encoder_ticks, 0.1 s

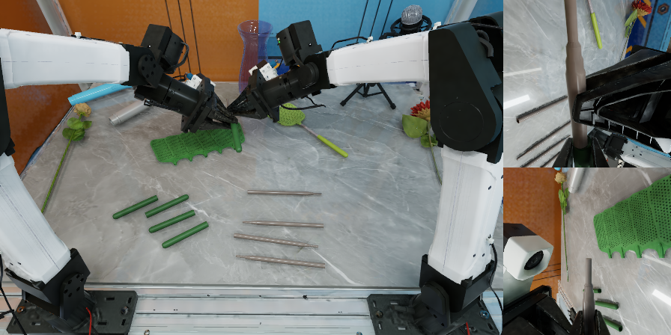R joints 29 112 83 -14 -44 48, 377 45 157, 10 87 -49, 8 -50 -86, 9. L joints -21 97 70 -30 47 -43, 334 49 157, 9 -82 -57, 10 -56 82, 13. Camera -157 -1 541, 68 1 -73, 1 -100 0
2380,3324,2990,1885,1542,2600,9,1811,3156,2846,1701,2585,1555,13

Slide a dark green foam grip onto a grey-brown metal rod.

2380,3326,2992,1885,1548,2604,0,1822,3181,2889,1680,2565,1573,11
